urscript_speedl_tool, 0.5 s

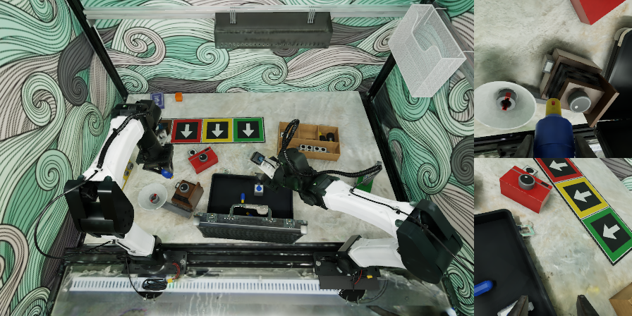R 69 752 414, -57 59 57, 51 -28 81, 37. L -243 720 394, 12 99 -10, 99 -13 -3, 32. Camera 888, -1 85 52, 100 2 0

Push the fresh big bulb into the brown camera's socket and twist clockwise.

speedl(in_tool([-0.002, 0.001, -0.001, -0.01, 0.00, 0.00]), a=5) # right
rq_move(150) # right
speedl(in_tool([-0.058, -0.058, 0.074, 0.17, -0.25, 0.38]), a=5) # left
rq_move(210) # left
